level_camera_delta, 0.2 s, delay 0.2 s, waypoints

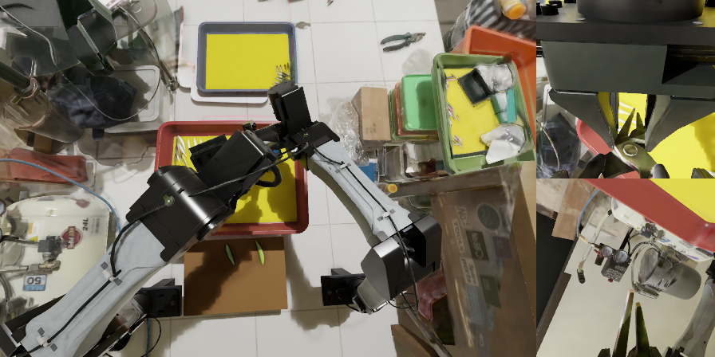R -86 512 143, -94 22 -27, 35 46 -82, 23. L -80 470 120, -10 85 52, 37 52 -77, 71. Camera 912, 3 98 17, 100 -3 0

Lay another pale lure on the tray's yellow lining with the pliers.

R500499500499500500494 L498498502501500499501
